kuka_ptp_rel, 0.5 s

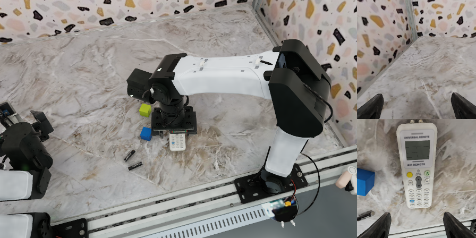R joints 51 100 73 -66 -1 64, 184 -73 69, -4 -3 -100, -23 -97 4, 71. L joints -10 83 6 60 -37 -2, 314 351 101, 86 46 -21, 44 -89 -14, 94. Camera -126 -4 698, 49 -12 -86, -25 -97 0

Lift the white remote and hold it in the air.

R: PTP_REL {A1 -0.05, A2 -0.02, A3 -2.66, A4 2.70, A5 0.03, A6 -0.62}
R: GRIP(71.5)
